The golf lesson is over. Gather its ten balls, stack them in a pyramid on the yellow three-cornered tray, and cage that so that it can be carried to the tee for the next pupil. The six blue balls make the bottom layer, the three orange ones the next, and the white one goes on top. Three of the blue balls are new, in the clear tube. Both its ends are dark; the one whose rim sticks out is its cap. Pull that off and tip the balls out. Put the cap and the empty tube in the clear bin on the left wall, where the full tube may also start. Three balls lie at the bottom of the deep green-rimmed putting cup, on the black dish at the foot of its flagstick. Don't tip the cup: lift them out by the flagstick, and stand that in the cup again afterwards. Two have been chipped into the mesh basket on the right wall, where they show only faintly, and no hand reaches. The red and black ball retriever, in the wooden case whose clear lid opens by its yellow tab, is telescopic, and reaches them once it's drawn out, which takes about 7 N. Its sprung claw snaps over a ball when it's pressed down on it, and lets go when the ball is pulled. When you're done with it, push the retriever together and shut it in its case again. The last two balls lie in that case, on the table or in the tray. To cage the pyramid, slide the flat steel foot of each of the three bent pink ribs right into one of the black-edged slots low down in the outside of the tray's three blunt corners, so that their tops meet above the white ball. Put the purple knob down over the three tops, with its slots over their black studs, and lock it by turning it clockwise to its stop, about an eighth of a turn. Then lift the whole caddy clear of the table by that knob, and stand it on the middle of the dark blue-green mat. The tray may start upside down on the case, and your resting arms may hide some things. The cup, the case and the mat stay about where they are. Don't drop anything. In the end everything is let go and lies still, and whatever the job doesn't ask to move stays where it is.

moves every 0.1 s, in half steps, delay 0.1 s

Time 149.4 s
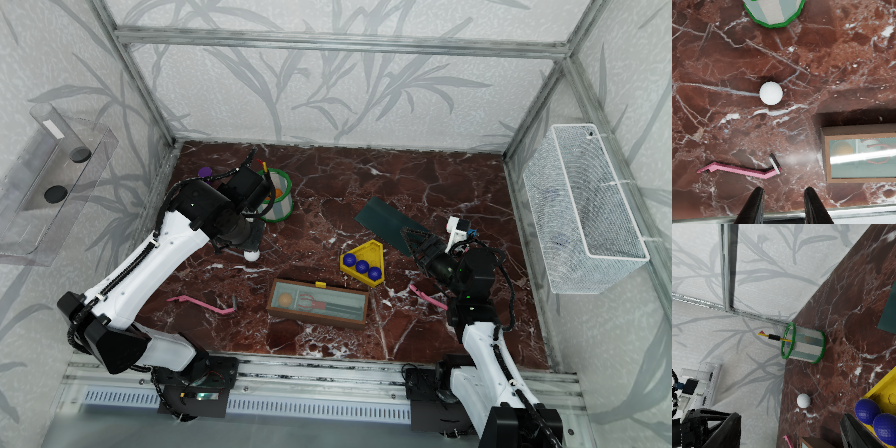C560 R547691358439514578532594509058 L458689353496596529596511475025

L564558475478488500500
L565554477478488498500
L567550479480488497500
L569546483482488497500
L573544481482488497500
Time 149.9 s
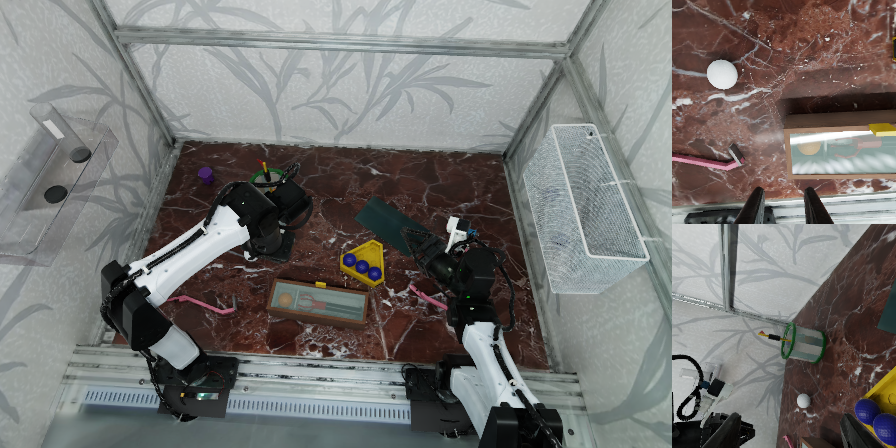C560 R547691358439514578532594509058 L474701348495599513597508476025

L573544481482488497500
L571546479480488497500
L565544479480488497500
L543532483486490499500
L535526485488490499500
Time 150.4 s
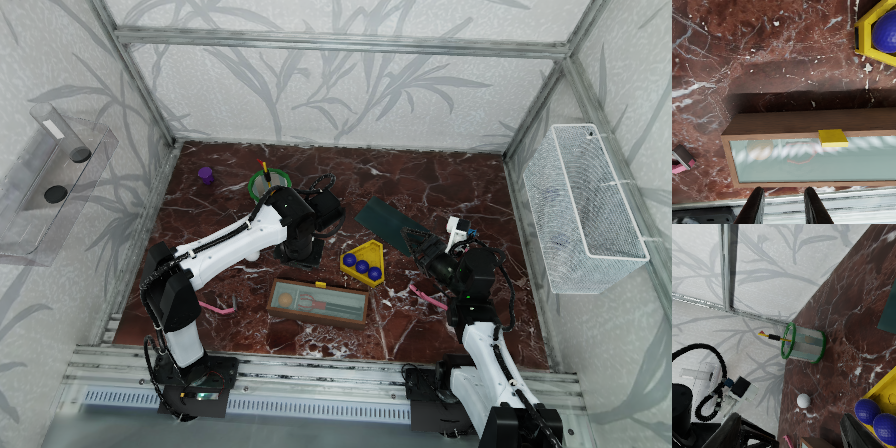C560 R547691358439514578532594509058 L488710346497600502598503478025

L529522486490492499500
L529520488490492501500
L525522488490494503500
L519520489490494503500
L513516489492494503500
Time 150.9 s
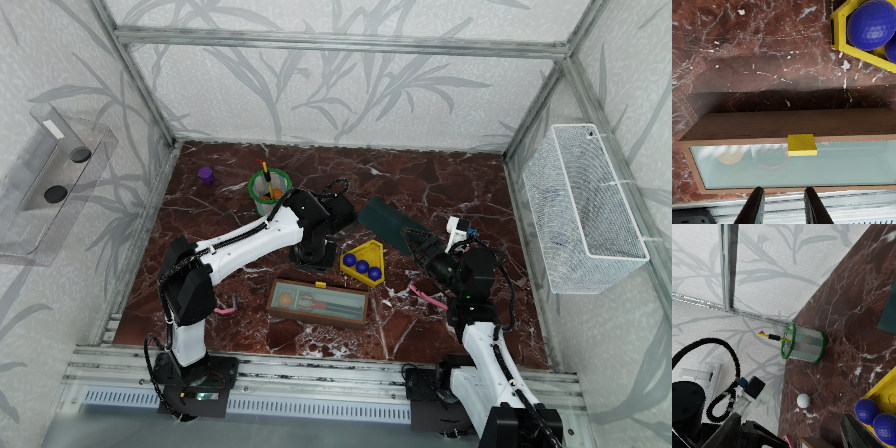C560 R547691358439514578532594509058 L494713344499600496598500480025

L509514489492496503500
L509514491494496504500
L509514491494496504500
L509516491494496504500
L503512492494496504500
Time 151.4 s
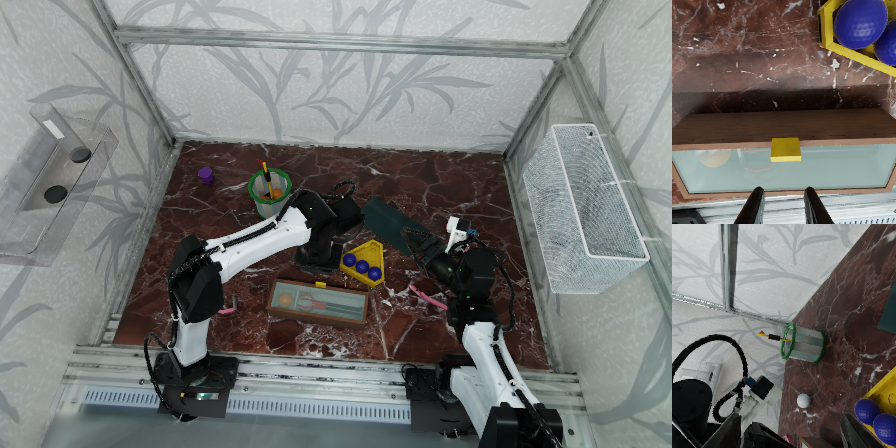C560 R547691358439514578532594509058 L497715344500600494598499481025

L498508494496496504500
L496506494498496504500
L494504494498496506500
L494504494498496506500
L492504495498496506500
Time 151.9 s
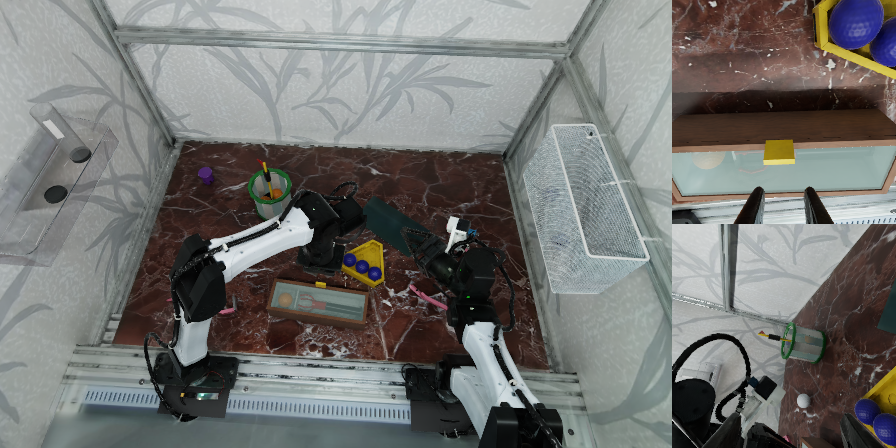C560 R547691358439514578532594509058 L498715343500600494598498481025

L492506495496498506500
L490506495496498506500
L492504495
L494500496
L496498498
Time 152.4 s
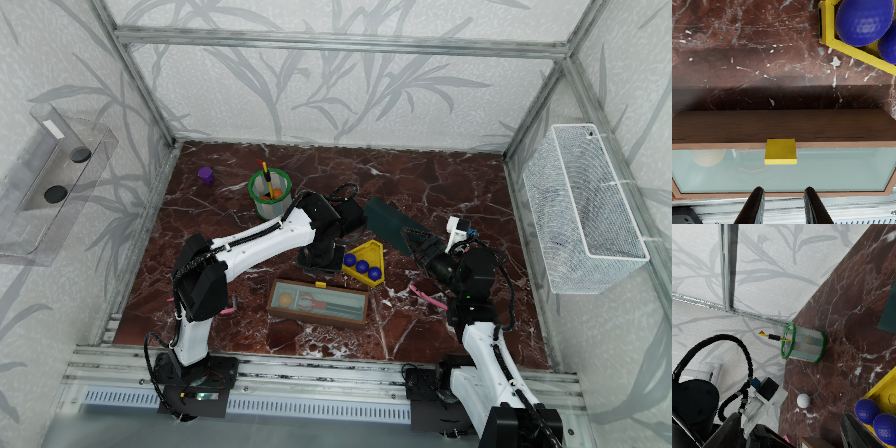C560 R547691358439514578532594509058 L497716343498600492598500483025

hold
hold
hold
L500516498488500501519
L498532494476502504519
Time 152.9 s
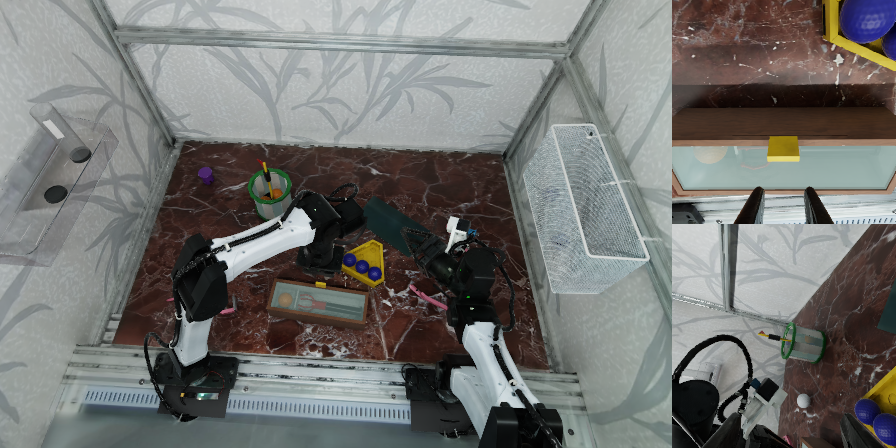C560 R547691358439514578532594509058 L497716343497600492598501483034

L497542492472502504510
L493542490474502504500
L491530493480502501500
L493520492486502499500
L491518493490502499500
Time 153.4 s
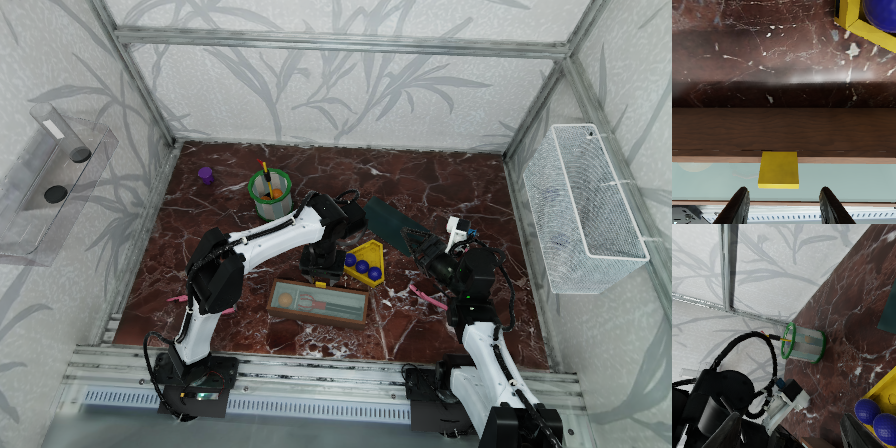C560 R547691358439514578532594509058 L497723341495598478598501483044

L490520495492502501500
L490526495
L492528497
L492530499
L494524498
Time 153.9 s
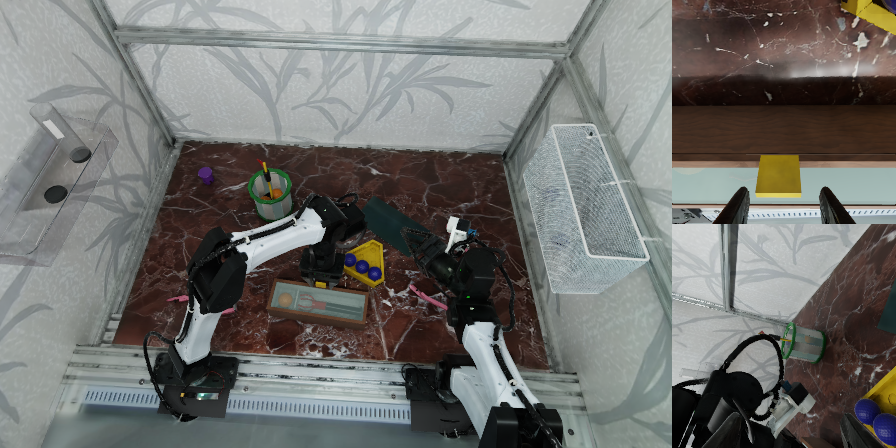C560 R547691358439514578532594509058 L496725340494597476598502482044

L496518500
L496514502
L496512502
L494512500
L494512500
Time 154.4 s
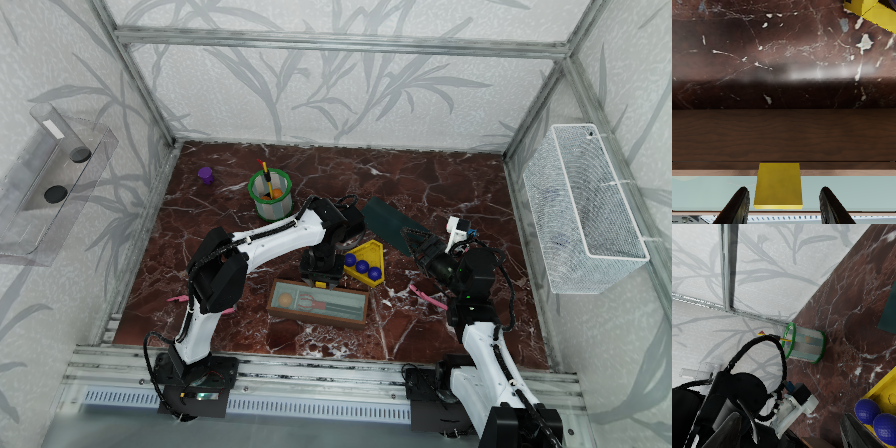C560 R547691358439514578532594509058 L497726340494597476598501482044

L494510500
L496506502
L498502502
hold
hold
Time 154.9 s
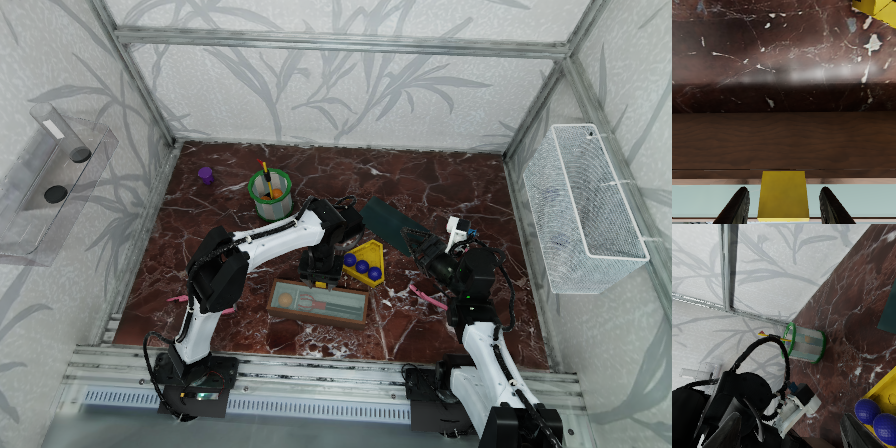C560 R547691358439514578532594509058 L496727340495597475598501482044

L500500500500500500495
L500500500500500500495
L500500500500500500495
L500500500500500500495
L500500500500500500495
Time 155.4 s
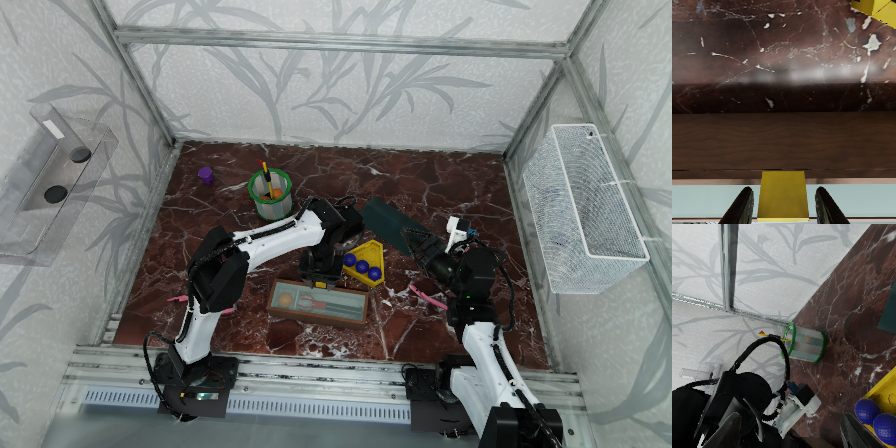C560 R547691359439514578532594509058 L496727340495597475598501482036

L500500500500500500495
L500500500500500500495
L500500500500500500495
L500500500500500500495
L500500500500500500495
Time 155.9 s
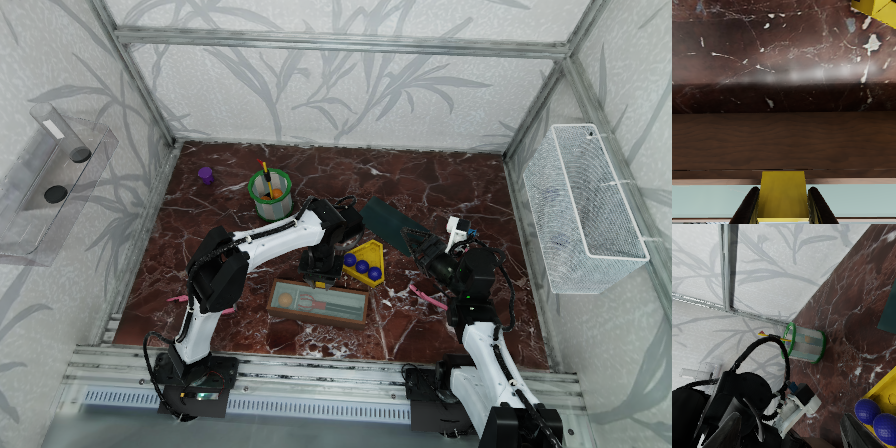C560 R547691358439514578532594509058 L496727340495597475598501482028

L500500500500500500495
L500500500500500500495
L500500500500500500495
L500500500500500500495
L496488494500498502509
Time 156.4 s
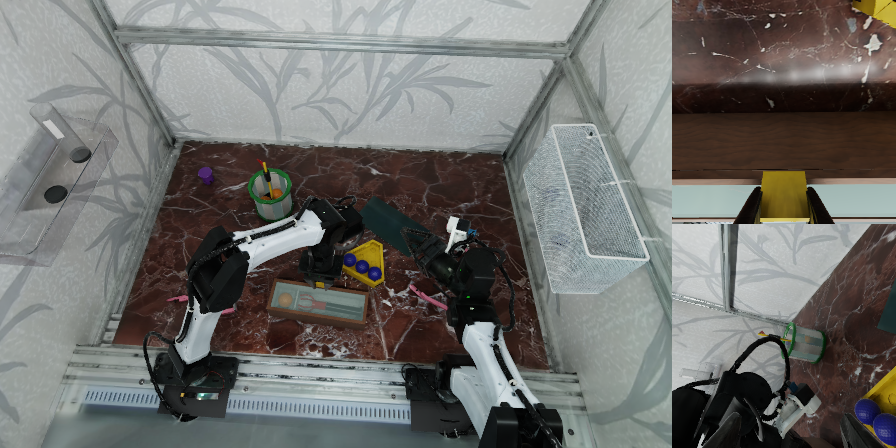C560 R547691358439514578532594509058 L496727340495597475598501482026

L493478488498498502500
L491462483
L490446475
L492434471506496502500
L492422467512494499500
L491422465520494497500
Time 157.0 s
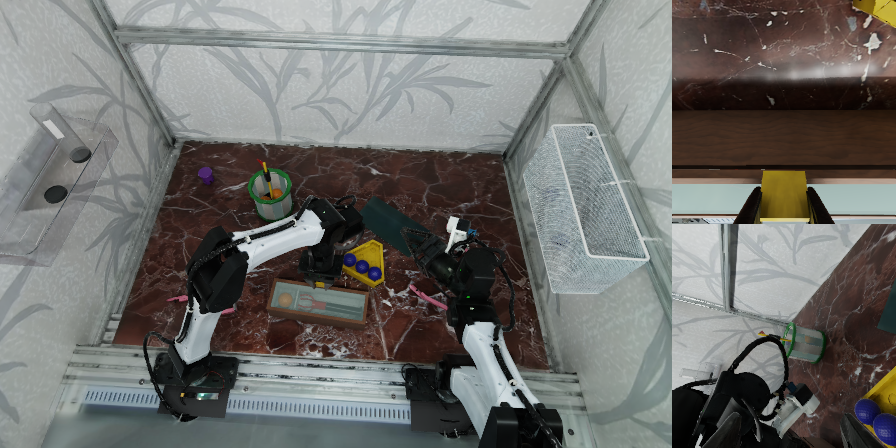C560 R547691358439514578532594509058 L496725339494597477599502483026

L494430466526496496500
L494446472528496494500
L497458480530494494500
L498460478539494491500
L496458472547494491500
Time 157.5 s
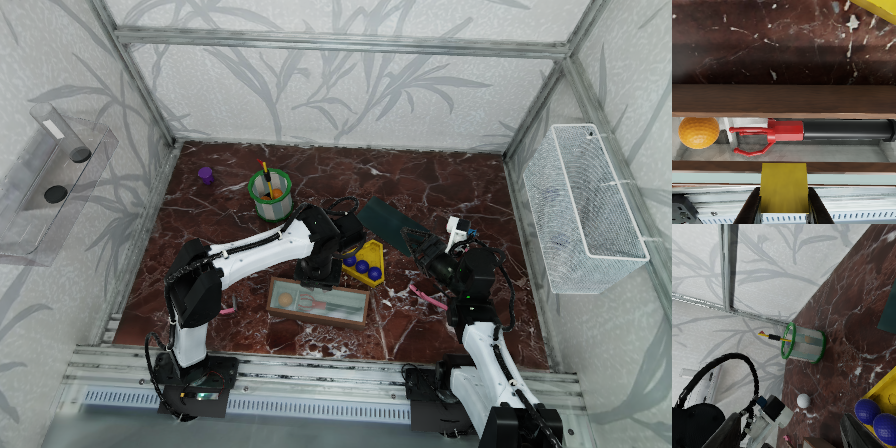C560 R547691358439514578532594509058 L495718334497600493599501484026

L496458468553494490500
L494460466553492488500
L496466468553492488500
L496470472555490486500
L494476470555490486500
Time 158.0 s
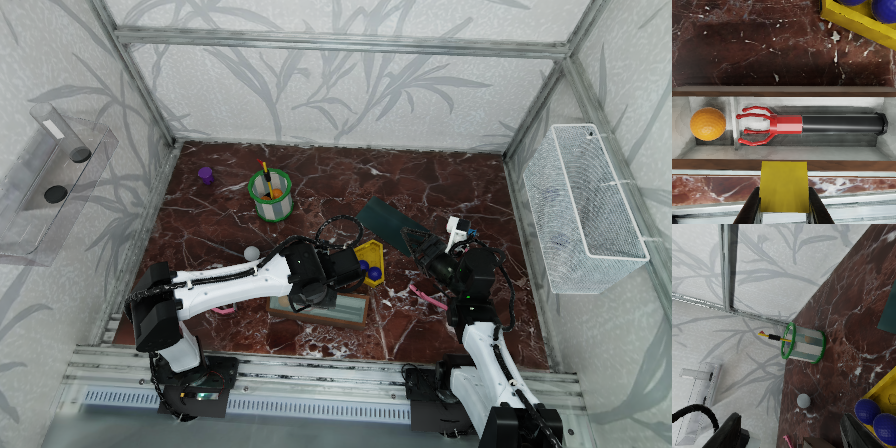C560 R547691359439514578532594509058 L494713327502597526599502484026

L494478470555490484500
L494482470553492484500
L494484470553492482500
L492488471553492482500
L492492471553492482500
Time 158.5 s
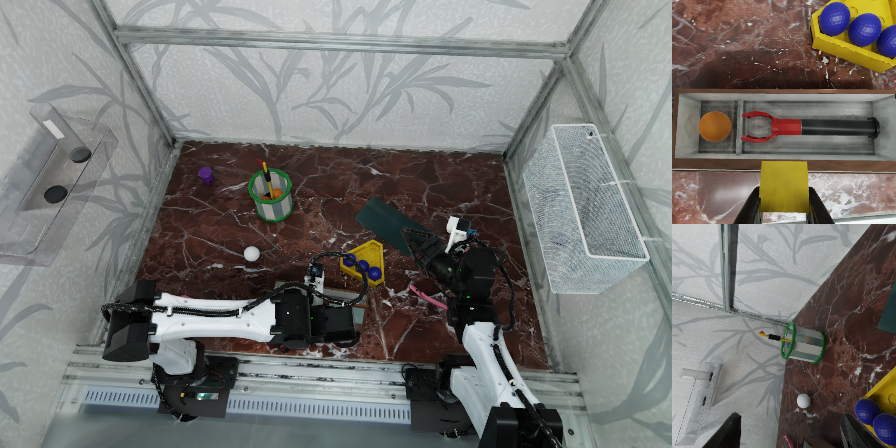C560 R547691359439514578532594509058 L492713319509580559599502484026

L492496472551492482500
L492496476553492480500
L493496482551492482500
L493496486547494485500
L493496488539494485500
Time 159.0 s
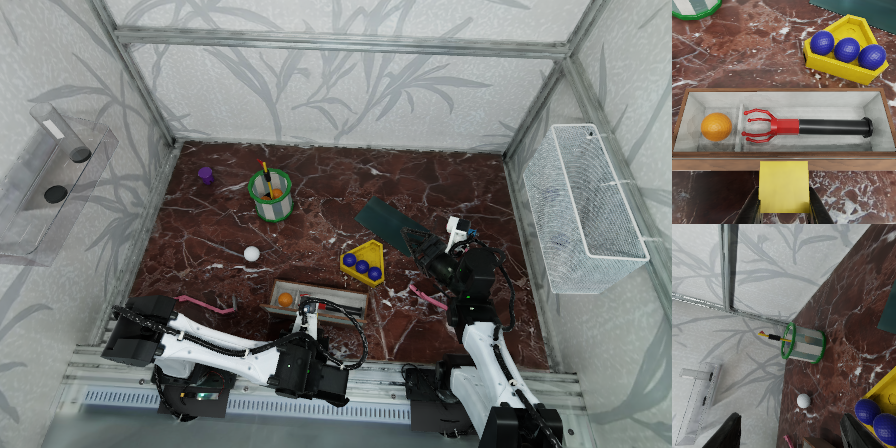C560 R547691359439514578532594509058 L491715312513561578599500484026

L494492496527496488500
L496492496519498491500
L496494496516500495500
L497496492516500497500
L495498490516502499500
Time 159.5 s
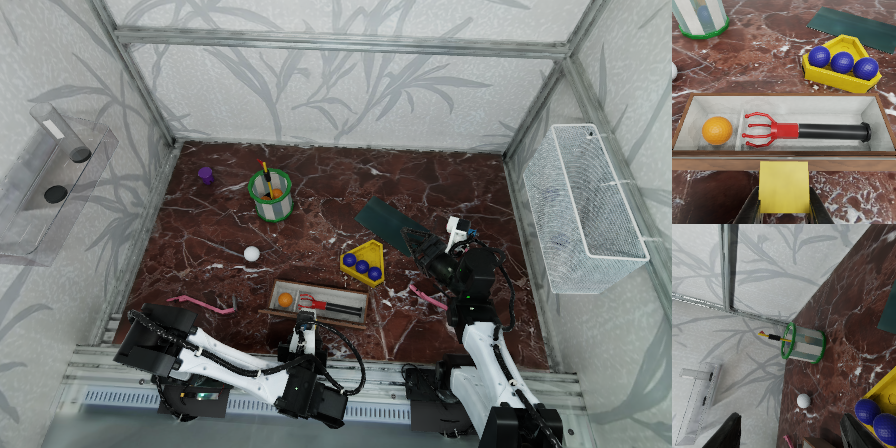C560 R547691359439514578532594509058 L491716310514551585599500484026

L497498490514502499500
L498496494508502499500
L498494496506502500500
L498492498
L498492498
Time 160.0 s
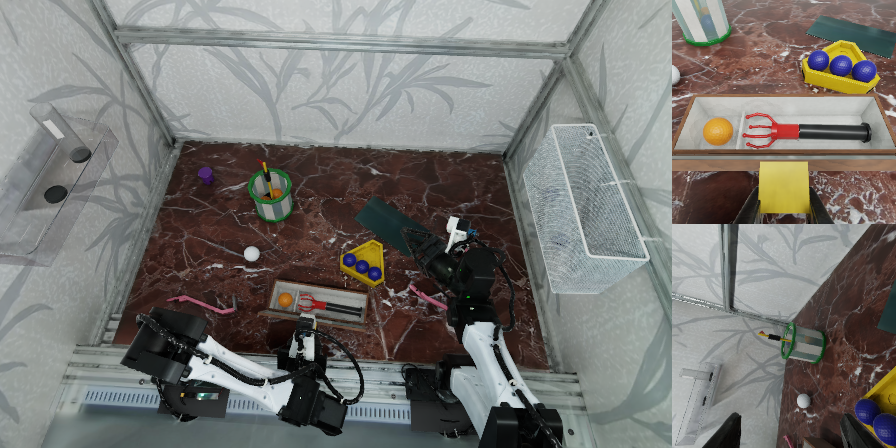C560 R547691359439514578532594509058 L491717310514549586599500484026

L498492498
L498494498
L498494498
L498494498
L498494498
L498492500
L500492502
L500494502
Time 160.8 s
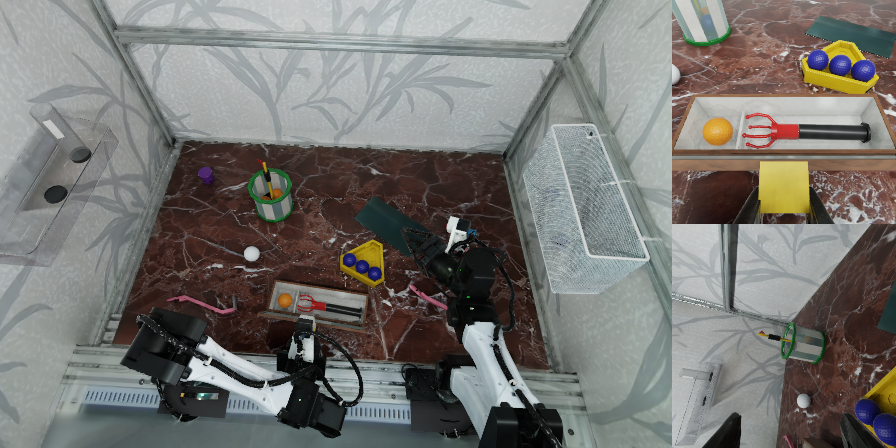C560 R547691359439514578532594509058 L490717309515548586599500483026

L500494502
L500494502
L500494502502500500519
L500494504502500500519
L502496502502500500510
hold
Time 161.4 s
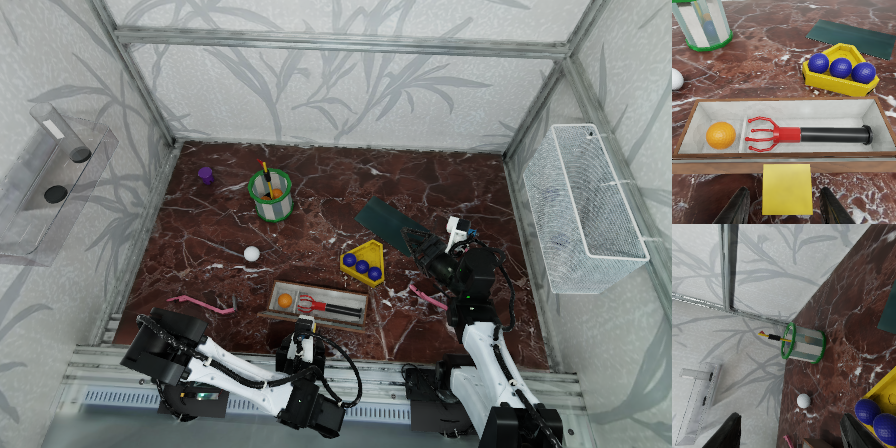C560 R547691359439514578532594509058 L490716310515546587598502483044

L504502500
L504502500
L500484478486498499500
L497466458474498502500
L495456452460504507500
L485456459451508514500
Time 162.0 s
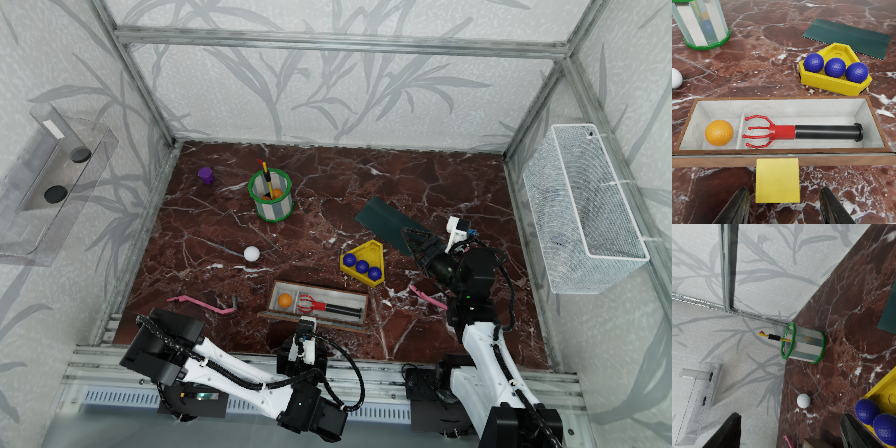C560 R547691359439514578532594509058 L492712305516552584598499482044

L480474479458520525500
L485490491464532533500
L494506500473540538500
L502510500474546536500
L508512499474550534500
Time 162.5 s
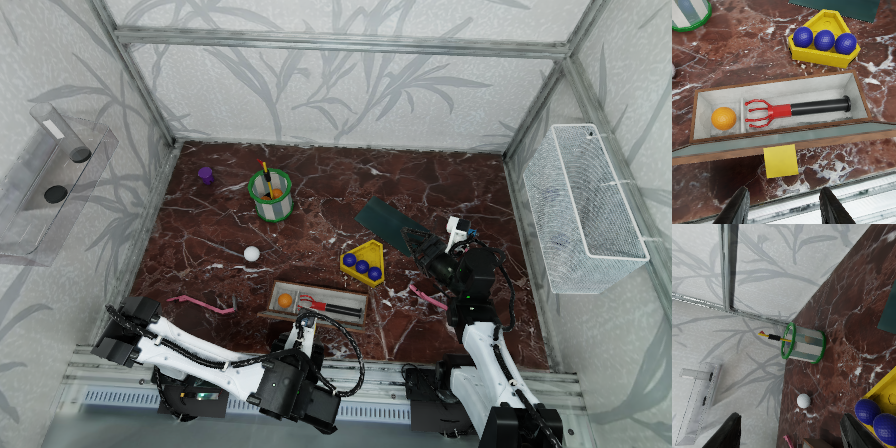C560 R547691359439514578532594509058 L490706305518569570594508467044

L512510499474552532500
L516506503474554530500
L519504507474556528500
L523502510474558526500
L527496512473558522500
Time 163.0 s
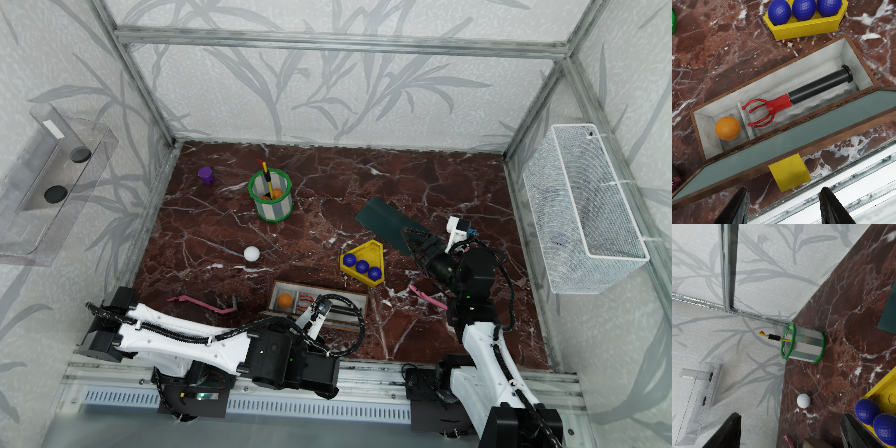C560 R547691359439514578532594509058 L489706310517582554577523440044

L533490514471560520500
L537484513471560516500
L541484517473560514500
L539492519473562516500
L538502521473562518500
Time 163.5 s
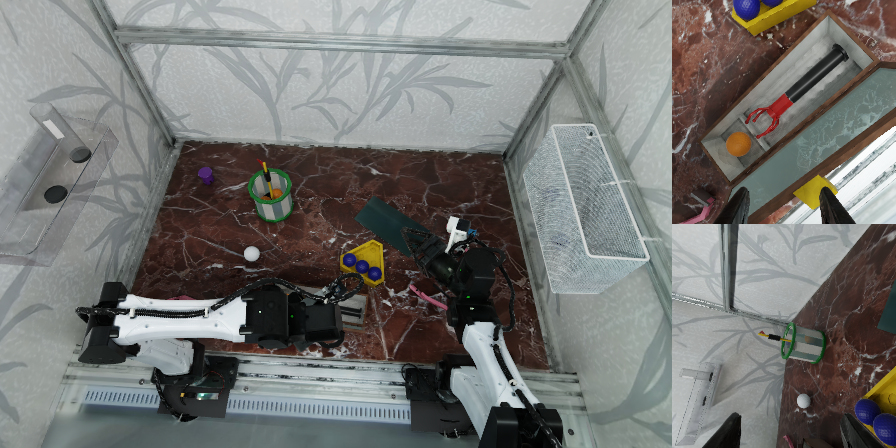C560 R547691359439514578532594509058 L491704317516591539556524421044

L534508524473562518500
L532516524473562516500
L530520522473562514500
L528534520473562514500
L527542518473562512500
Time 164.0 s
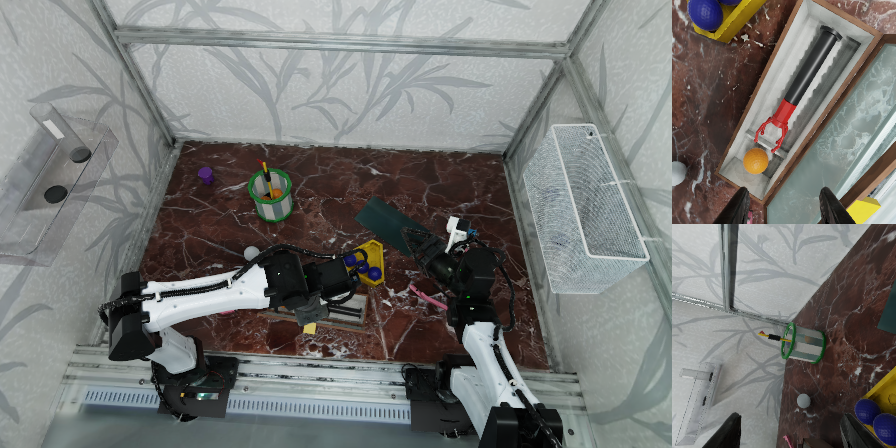C560 R547691359439514578532594509058 L493708325508597521526519405044

L525548516475560510500
L525546514478554506500
L525538508480546501500
L527528506484538497500
L528522504486530495500
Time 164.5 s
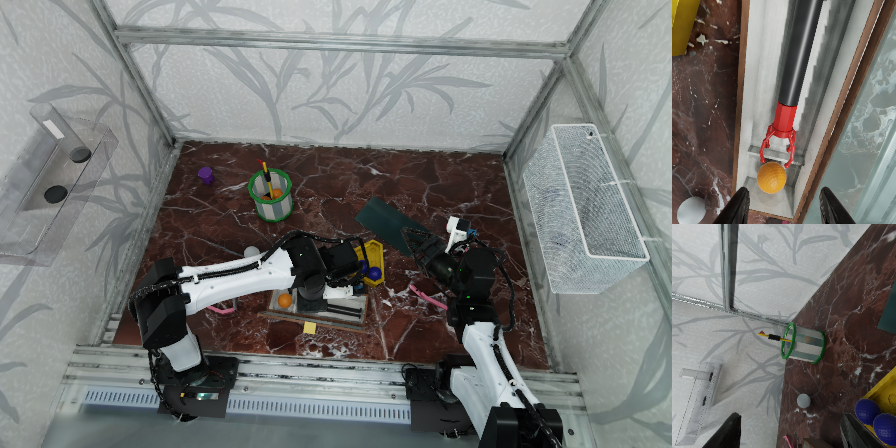C560 R547691359439514578532594509058 L492718329499600509497509400044

L528518504487524493500
L526516504487520491500
L524516504487518491500
L526516504489516491500
L526518504489516491500
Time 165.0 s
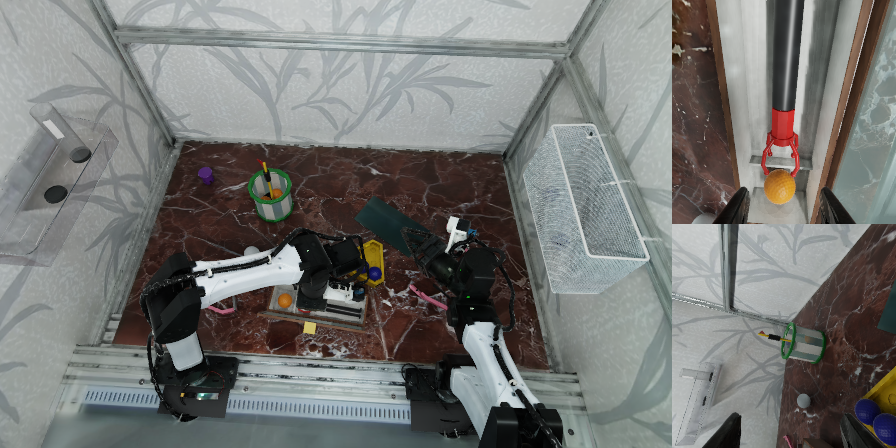C560 R547691359439514578532594509058 L492722331495600505486505401044

L528514502489512491500
L528508502491508489500
L530502502493506486500
L528500500493504486500
L528500500493502486500
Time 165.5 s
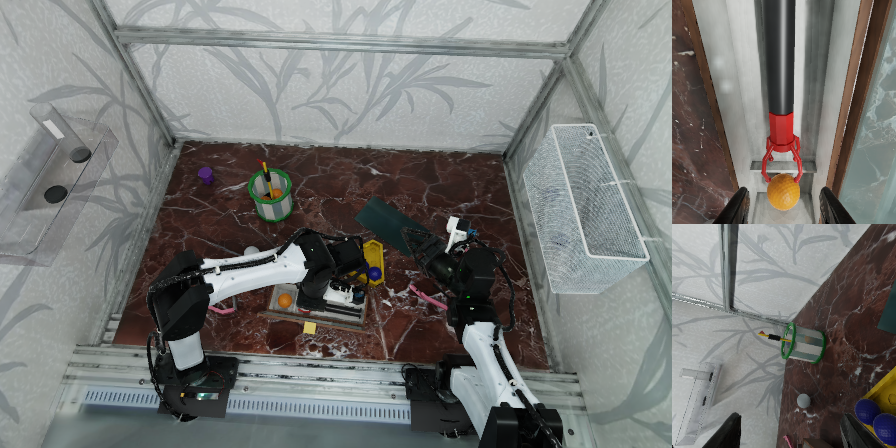C560 R547691359439514578532594509058 L492724331494600504481503402044

L528500500493502486500
L526500500495502488500
L518500499495502490500
L510500499498500494500
L504500500
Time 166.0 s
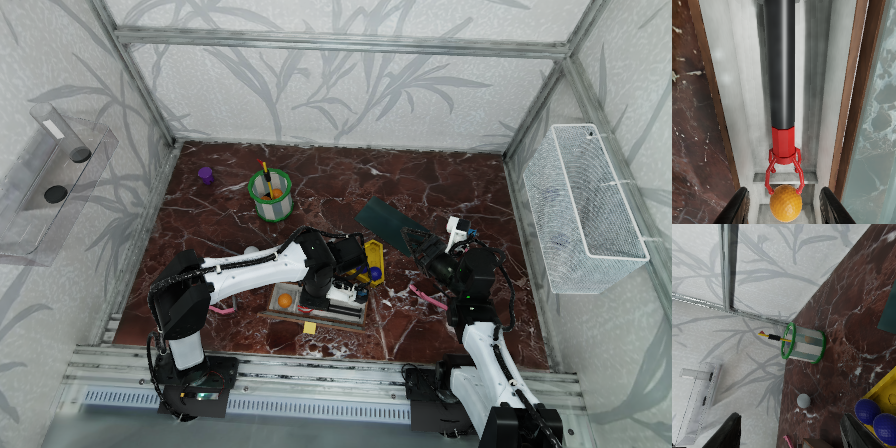C560 R547691359439514578532594509058 L495724331500600501480501402044

hold
hold
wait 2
L494528500500500502495
L492552501500498502495
L488560499
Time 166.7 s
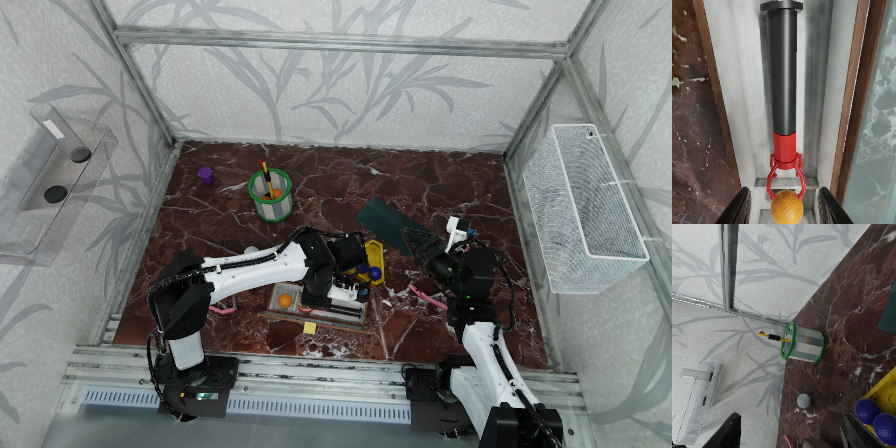C560 R547691359439514578532594509058 L496726331501600501481501402040

L488562501
L496552502
L498544504
L496540502
L494530502
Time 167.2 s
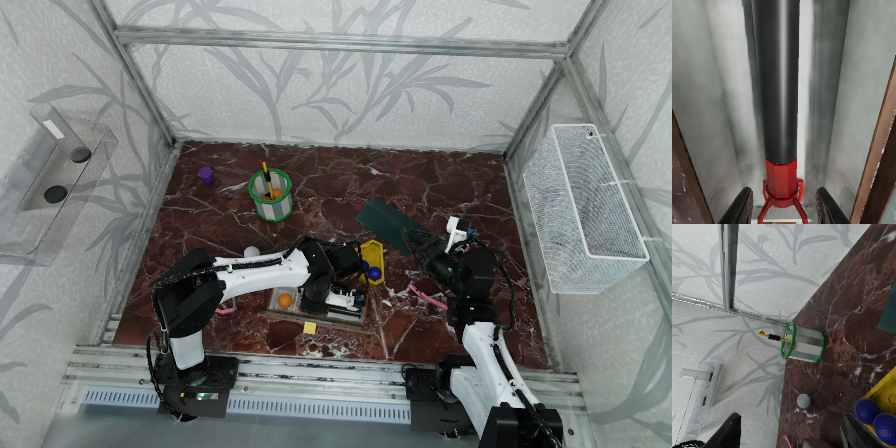C560 R547691359439514578532594509058 L495735331500600501481501402040

L494528500
L494526500
L492530499
L490530497
L490530497
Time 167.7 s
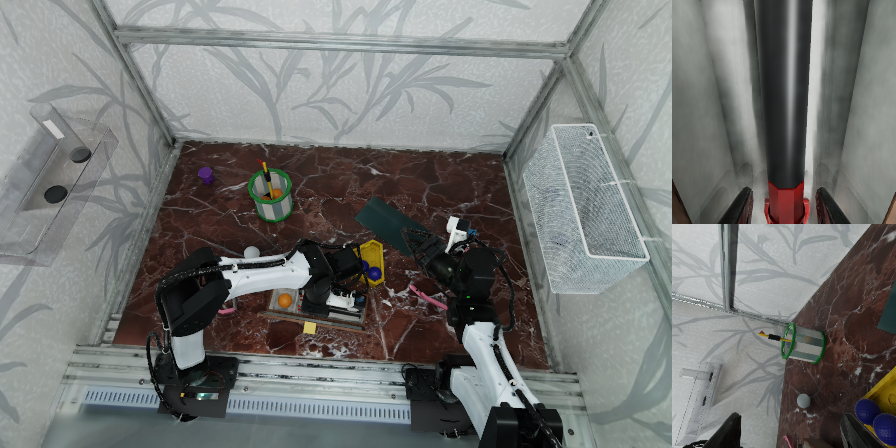C560 R547691359439514578532594509058 L495738331501600501481501402040

L492524499
L492518499
L490514497
L488512497
L488512495
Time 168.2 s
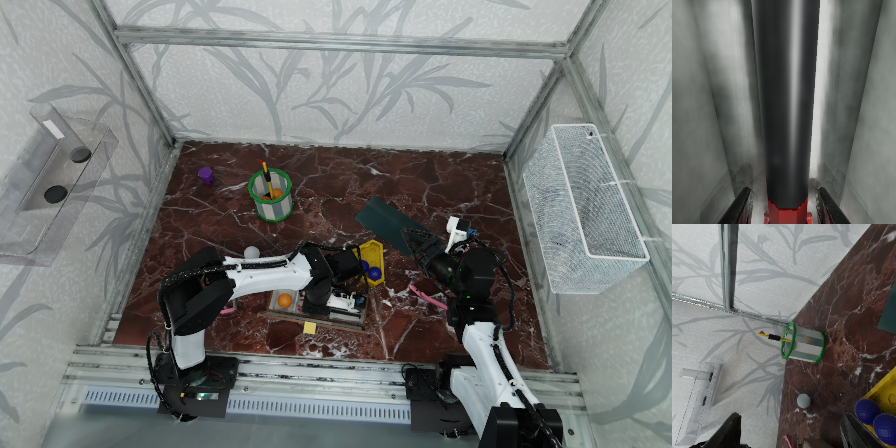C560 R547691359439514578532594509058 L496740332502600501481502402040

L488512495
L488508497
L492506499
L496502500
hold
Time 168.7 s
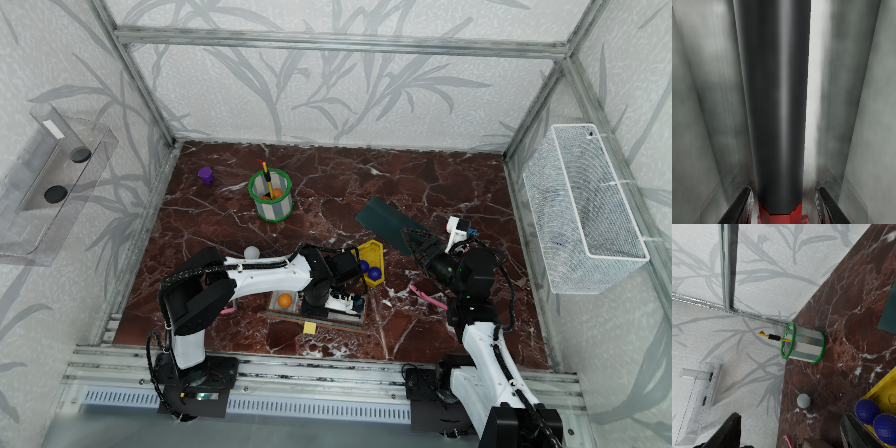C560 R547691359439514578532594509058 L494741331500600501481501402040

hold
R500502500500500500488 L498500500500500500461
R500502500500500500488 L498500500500500500461
R500500500500500500493 L496502500500500502478
L496500500500500502478
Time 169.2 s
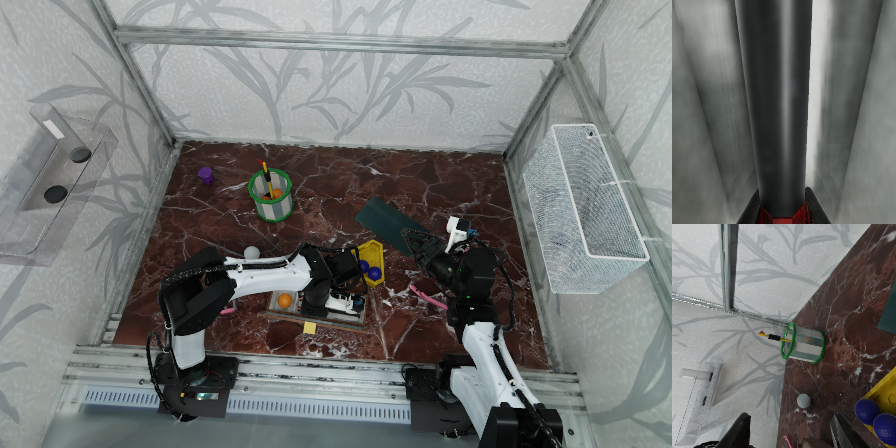C560 R547691359439514578532594509046 L494741331500600501481501402023

L496500500500500502478
hold
L490478495498500504490
L481454491497500508490
L483426491496500506490
L494400494498502502490
L502404498
R482504479502512500500 L503402520501502486490
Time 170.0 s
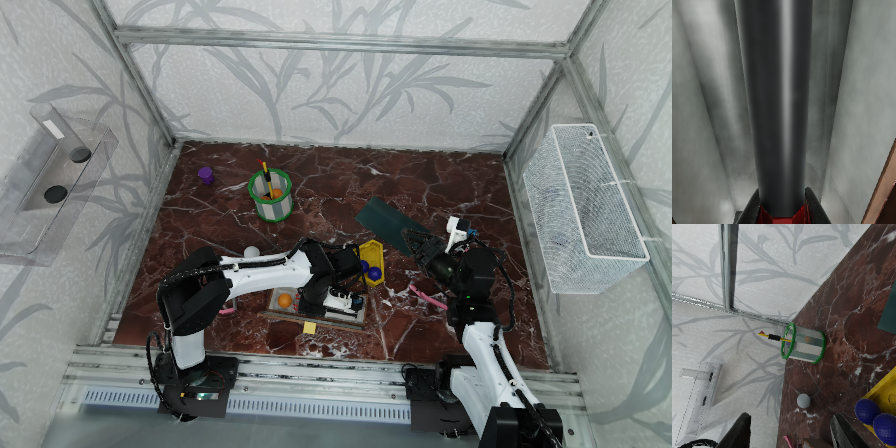C560 R547691359439514578532594509046 L492733330495600499481498402023

R465506458502524502500 L499408538500502478490
R460512447500530504500 L499412546498502474490
R471522456492538505500 L502422558498504468490
R482534471484546503500 L505432564497506464490
R478548473478548500500 L503440570495506462490
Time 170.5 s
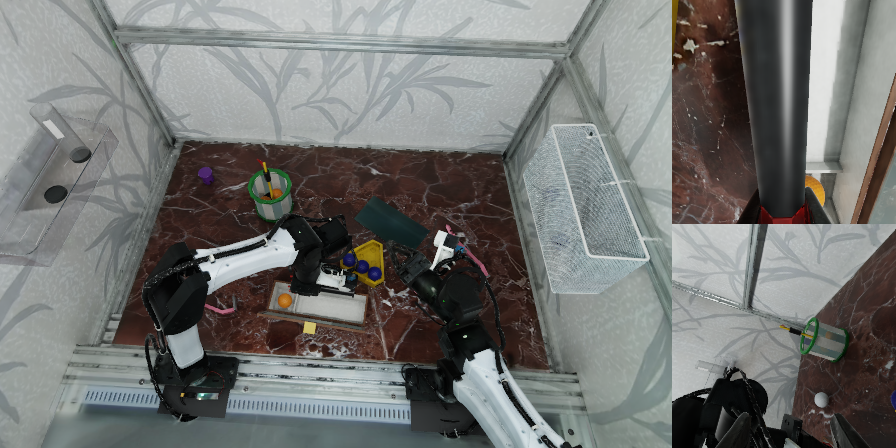C560 R533686346442505582530594516046 L489724341504600497484498401023

R499546486482546497500 L510446555498506466490
R506540506486554495500 L532434552499510464490
R503534518490560497500 L550426549499512462490
R483528513492554497500 L558422552499512460490
R497500514500544504500 L545442539498508468490
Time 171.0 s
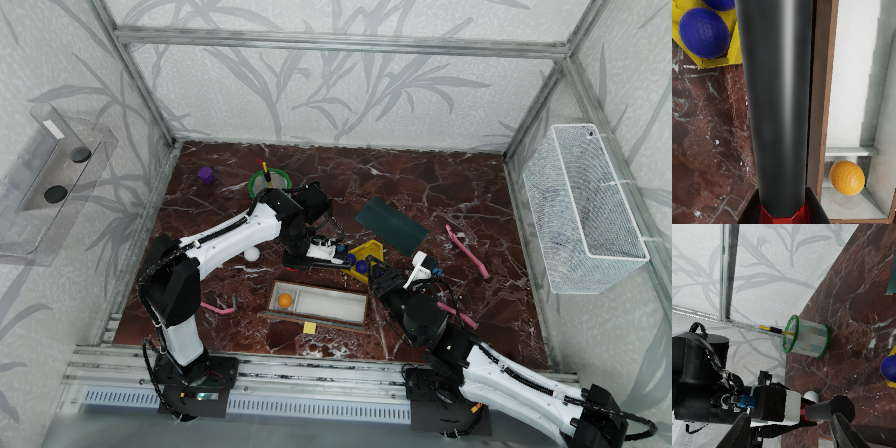C560 R523696341458518589539592499046 L490715355521598497483500401023

R513468519507542514500 L545454515494510476490
R517462519509538515500 L550458496494512478490
R505472514507530512500 L558456494496510478490
R499486510505524508500 L556454492498510478490
R501494508502520506500 L552458492499508480490
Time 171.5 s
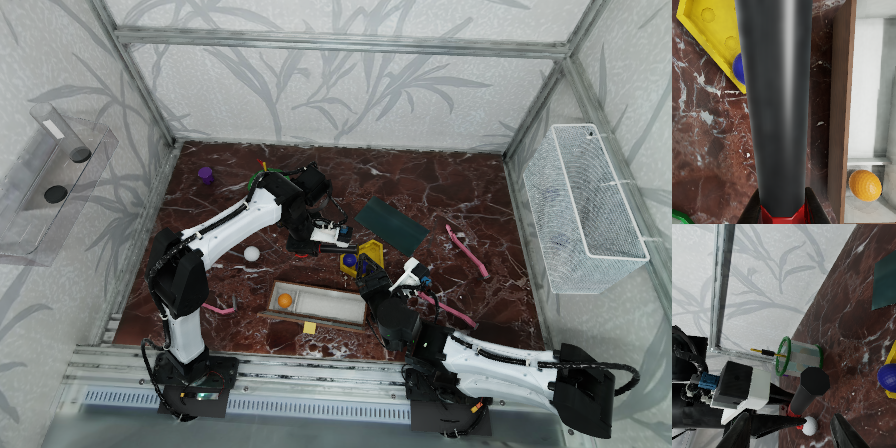C560 R522695344476515596536593494046 L494711359528596494481500402023

R502492506502518506500 L547462491499508482490
R500486504502516506500 L543464491499508484490
R498488504502514506500 L543464491499506484490
R498494504500512504500 L544464493499506484490
R498496504500510502500 L544464493499506482490
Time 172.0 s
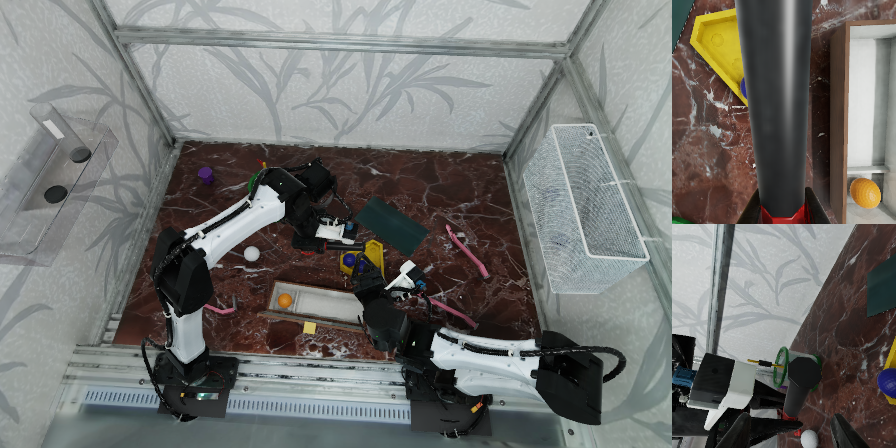C560 R521694345483514598534594493046 L498708359531595494479500402023

R500496502500508502500 L537468491499506484490
R500496500500506502500 L533472490499506486490
L529474490499506486490
L529474492499504486490
L529474492499504486490
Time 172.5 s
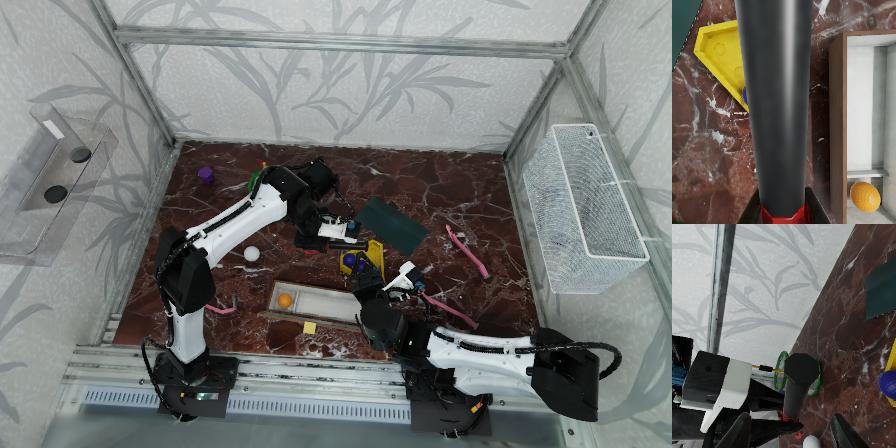C560 R522694345485513598533594492046 L499708359532595493478500402023

L529474492499504488490
L526478492499504490490
L516486495499502492490
R500504500 L506496498
hold
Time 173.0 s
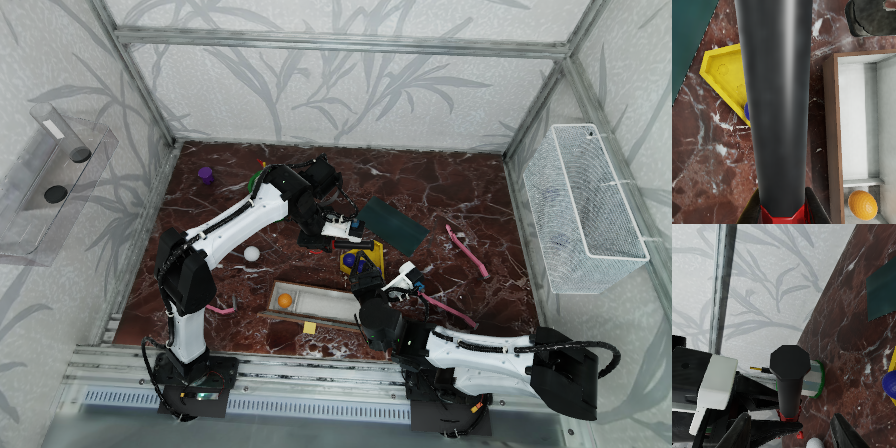C560 R521693345486513598532594492046 L503705357536593491476500403023

hold
hold
hold
hold
hold
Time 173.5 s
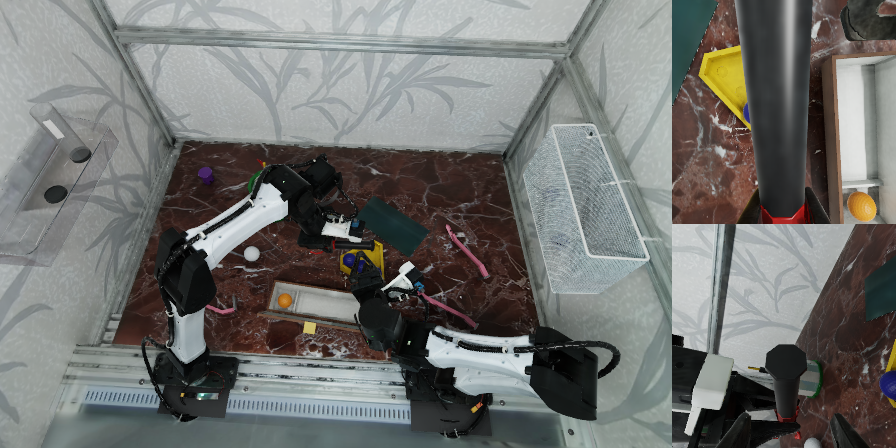C560 R521694345486514598533594492046 L503704357537593491476500403023

R495502516
R490502531498500500500
R487502539
R487496537498496502500
R486492525500494504500
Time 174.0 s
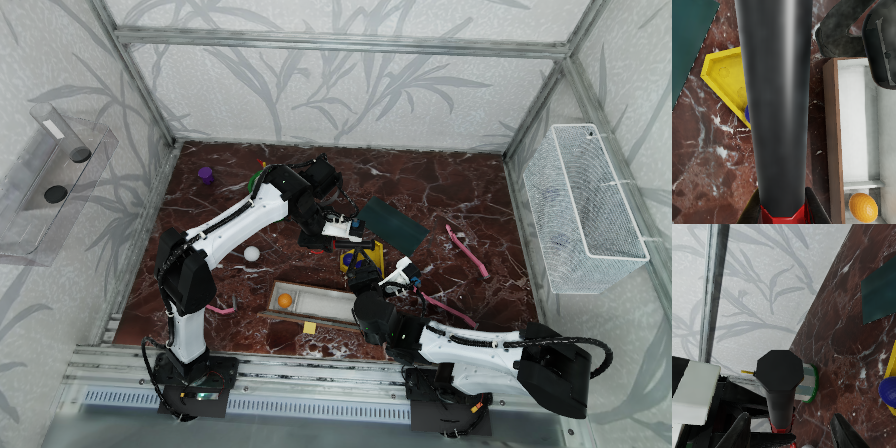C560 R520695350488516598534593489046 L503705357537593491476500403023

R487492521500494504500
R489494519
R494496523
R493496521
R492494523
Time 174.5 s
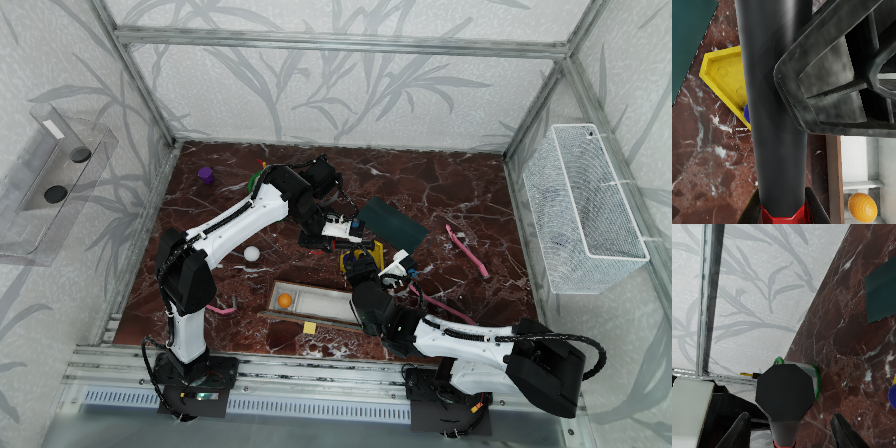C560 R519696354487517598534593488046 L503705357537593491476500403023

R491492519
R493490513
R496490506
R498490506
R498492506
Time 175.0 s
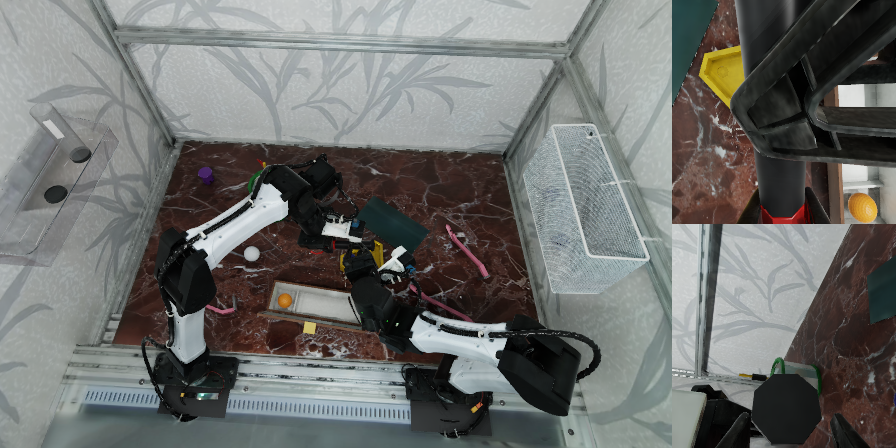C560 R519696355486517598534593488046 L503705357537593491476500403023

R498492506
R498494504
hold
hold
hold
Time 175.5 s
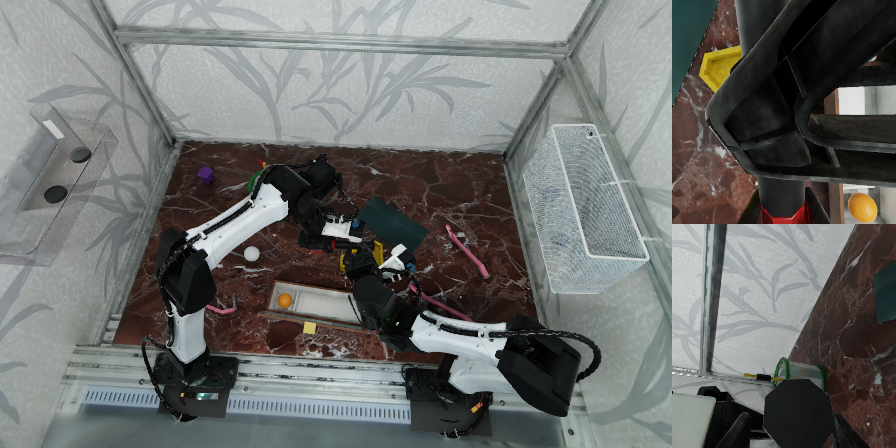C560 R518695356485516598533594490046 L503705357537593491476500403023

R502502500500500498460
R502502500500500498460
R502502500500500500475
R502500498500500500481
R500500498500500500481
